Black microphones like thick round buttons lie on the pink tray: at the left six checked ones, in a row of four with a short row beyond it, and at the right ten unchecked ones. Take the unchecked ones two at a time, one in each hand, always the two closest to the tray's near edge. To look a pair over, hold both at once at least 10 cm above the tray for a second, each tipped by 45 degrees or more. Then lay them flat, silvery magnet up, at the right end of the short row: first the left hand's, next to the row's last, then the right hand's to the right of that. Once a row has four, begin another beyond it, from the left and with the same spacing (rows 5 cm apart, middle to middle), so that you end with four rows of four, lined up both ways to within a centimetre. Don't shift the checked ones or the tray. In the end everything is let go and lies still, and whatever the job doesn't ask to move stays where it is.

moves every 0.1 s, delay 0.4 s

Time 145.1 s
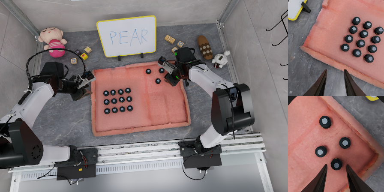C572 R534693338469592525564501576047 L432684318543587522549498413042

R500498500
R500497501
R500497501
R500498501
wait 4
R501505500
R501511500
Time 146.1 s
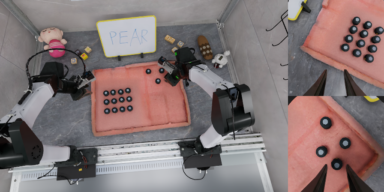C572 R533693338468591525565501576047 L432684318543587522549498413042

R501516500
R501520500
R501517501
R501515501
R501514500498500499493
R501514498497500499493
R502512497497500499492 L505499500500502500500
R501507498498500499495 L511499500
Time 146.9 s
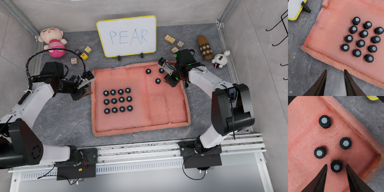C572 R533695338468591527564500576047 L432684318543587522549498413042

R501504498499500499481 L525492508502502500500
R501504498499500499483 L538485516504501501500
R501504497498500499492 L555482521504499501500
R501504497498500499493 L565479526504497501500
R500488502501500500493 L571482527503494500506
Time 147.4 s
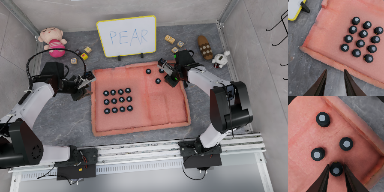C572 R533697339468591527565500576032 L433684318543588521548497412042

R498473508504500501493 L573486526501493500506
R502463508504501501490 L571491525500491501500
R506455510505502502490 L571492524500491501500
R512455507509503506490 L571495524500491501500
R517460502512504511490 L572498524501491501500
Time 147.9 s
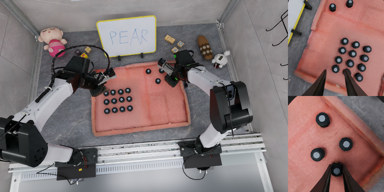C572 R533697339468591526565501576028 L458680321543588519542499409046

R526456502521506520490 L572502523500492501500
R530449506529506528490 L572506521500493502500
R531435514538506533490 L571508519500493502500
R529423523546505536490 L571509518500493502500
R525425524546504535490 L560511515500494502500
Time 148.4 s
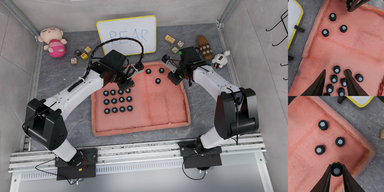C572 R537689338465588531568501573027 L489680327540590519545499411048

R523431522544504533490 L549513512499494502500
R515437519538501526490 L525522506498495503500
R510440515533499519490 L510530503498495503500
R500449512525497511490 L497527505498495503500
R494459507518496505490 L494521510500495501500
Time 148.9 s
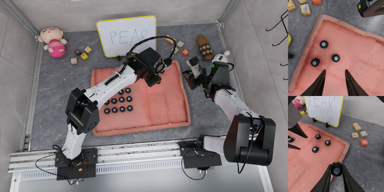C572 R554678338446554565579505561027 L519684333538590520547500412048

R494469504513497502490 L497514512501496500500
R498478503509498501490 L500510509502498500500
R498481502507499501490 L501506510502498499500
R499484502506499500490 L502506510502498499500
R499485502506499500490 L501506509
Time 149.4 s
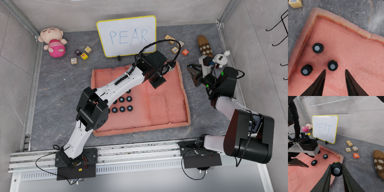C572 R557668342440525576579506561027 L522690333534592518550498414048

R499485502506499500490 L501506509
R499486502505499500490 L501505508
R500489501504500500490 L501504505
R500491501503500499490 L501501503
R500492501 L502498501
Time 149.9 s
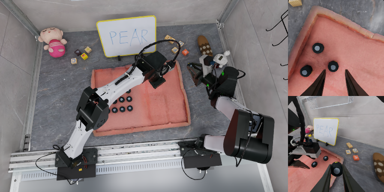C572 R556665342439522576578504562027 L521692334534592519551499414048

R500495501 L502497501
R500498501 L501497500
L501498500
L501498500
L501498500
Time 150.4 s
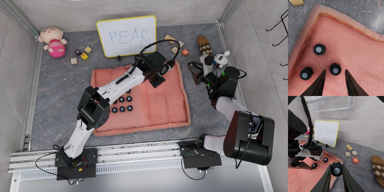C572 R556663343438519577578502562027 L521694336534592520552499415048

L501498500
L501498500
L501498500
hold
hold
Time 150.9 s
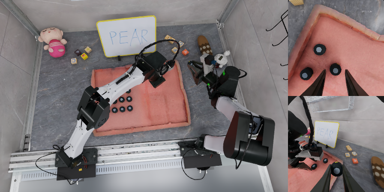C572 R556662343438518577578501563027 L521694336534592520552499415048

hold
hold
R501500501 L499506499
L499512499
L499518498
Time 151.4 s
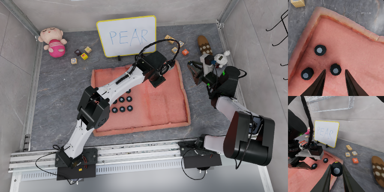C572 R556662343438519576578502563027 L522693336534592520552499415048

L499524498
L498521497
L499515498
L499511498500500500492
L499509499500500500492
L498509498499500501491
L499506498
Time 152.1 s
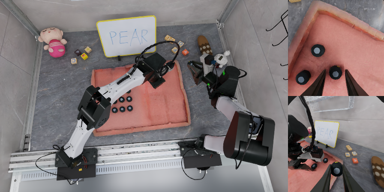C572 R556662343438519576578501563027 L522697336534592520552499415048

L499505498499500501482
L499505498499500501484
L498505498499500501491
L498504498499500501493
L501485501501500499493
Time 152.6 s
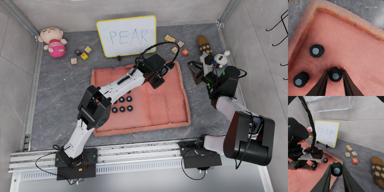C572 R556662343438519576578501563027 L522698336534592521552500415033

L504465504503500497493
L503454504503500497490
L502444504504500496490
R498495500502501500490 L493448500506499490490
R495489500504502499490 L482456494508499485490
R485490498504502500490 L466445494516497474490
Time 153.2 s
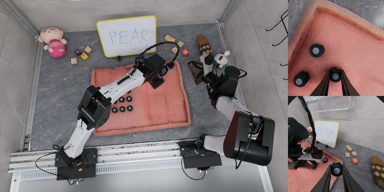C572 R556662343438519577578501562027 L522697336534592521552500415028

R476490496504501500490 L463426507526495462490
R469493494 L462410517536493452490
R467498494 L466398524543493447490
R469498494500503502490 L471398523546495448490
R472498495500504502490 L472399519546496451490
